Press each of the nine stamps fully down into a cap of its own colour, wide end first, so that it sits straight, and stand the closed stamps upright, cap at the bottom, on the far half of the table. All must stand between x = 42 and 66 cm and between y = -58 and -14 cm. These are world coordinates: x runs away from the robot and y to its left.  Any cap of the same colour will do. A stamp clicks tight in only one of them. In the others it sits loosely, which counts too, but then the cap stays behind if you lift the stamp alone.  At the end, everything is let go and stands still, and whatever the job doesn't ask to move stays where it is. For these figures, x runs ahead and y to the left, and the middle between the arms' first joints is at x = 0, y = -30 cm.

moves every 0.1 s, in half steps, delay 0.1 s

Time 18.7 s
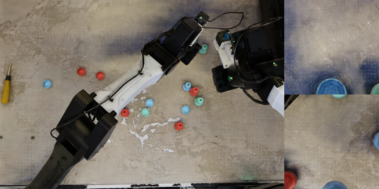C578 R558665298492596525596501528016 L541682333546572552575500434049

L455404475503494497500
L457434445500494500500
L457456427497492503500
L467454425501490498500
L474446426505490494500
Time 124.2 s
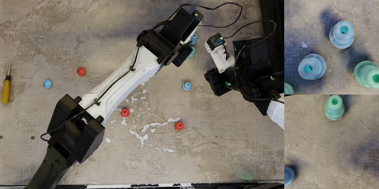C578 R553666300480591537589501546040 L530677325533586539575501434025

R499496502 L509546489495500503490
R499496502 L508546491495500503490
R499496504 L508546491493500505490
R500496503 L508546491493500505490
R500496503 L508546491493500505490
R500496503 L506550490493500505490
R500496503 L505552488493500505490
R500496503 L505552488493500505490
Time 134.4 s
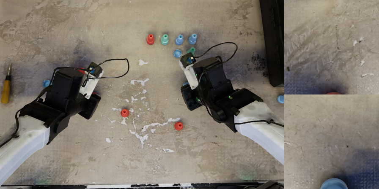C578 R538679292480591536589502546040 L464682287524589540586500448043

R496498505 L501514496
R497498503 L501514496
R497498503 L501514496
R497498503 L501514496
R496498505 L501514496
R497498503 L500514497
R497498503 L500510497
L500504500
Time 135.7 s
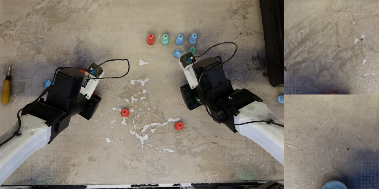C578 R537679293479591537589501546040 L464684287523589538586500448043

R500500500500500500469
R500500500500500500469
R500500500500500500483
R500500500500500500493
R500500500500500500493
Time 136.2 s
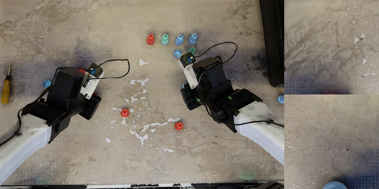C578 R537679293479590537589501546016 L464684287523589538586500448043

R500500500500500500493
R500474500
R500446500
R498410509497500497490
R495376522494502498490
R491392548493504496490
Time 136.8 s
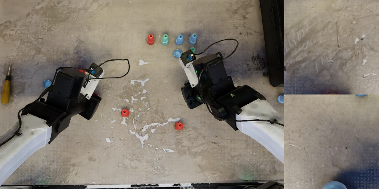C578 R537673294480591536589501546016 L464684287523589538586500449043

R495430556487506494490
R501480548478506489490
R504506548473506488490
R504500554478506489490
R503486549485504493490
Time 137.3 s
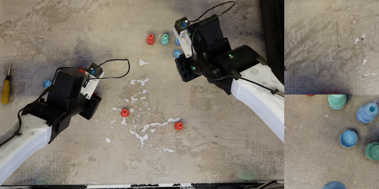C578 R532662308483593533590502544016 L464684287523589538586500449043

R501484551488504495490
R501490548488504495490
R498502546491502495490
R500510537491502495490
R507522514488502495490
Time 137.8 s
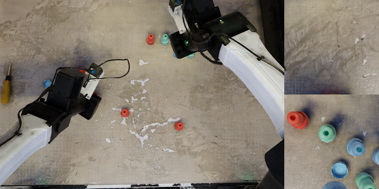C578 R529660321485594530591502541016 L464684287523589538586500449043

R510526503491502495490
R514528496491502495490
R514522496493502496490
R512526495493502496490
R514528493493502496490
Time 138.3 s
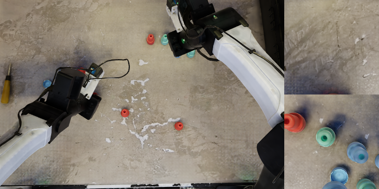C578 R528664322486595527591501541016 L464684287523589538586500449043

R512528495494502498490
R511528496494502498490
R511526499
R510522501
R510518501
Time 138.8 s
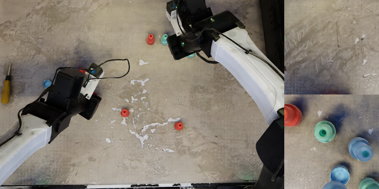C578 R529668321488596525591501541016 L464684287523589538586500449043

R509512502
R509510502
R510508501
R510510501
R510510501
R510510501
R511510499
R511510499
R510508501
R510508501
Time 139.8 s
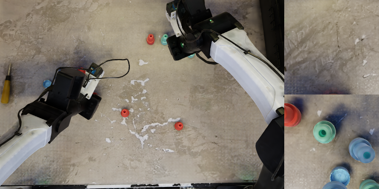C578 R529669321488596525591501541016 L464684287523589538586500449043

R510508501
R510508501
R510508501
R510508501
R510506501
R506504500
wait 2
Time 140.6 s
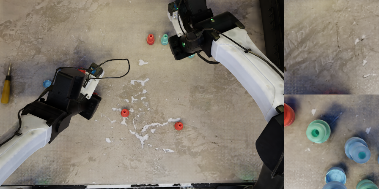C578 R530670322488596524592501540016 L464684287523589538586500449043

hold
R502508501
R505518504
R503524503
R503528503497500500490
R503526497
R501526496497498500490
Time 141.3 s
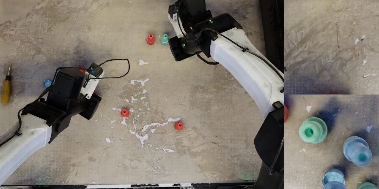C578 R531673322489597523592501539016 L464684287523589538586500449043

R504526493
R502524494498498499490
R501524496
R501522498
R499522502
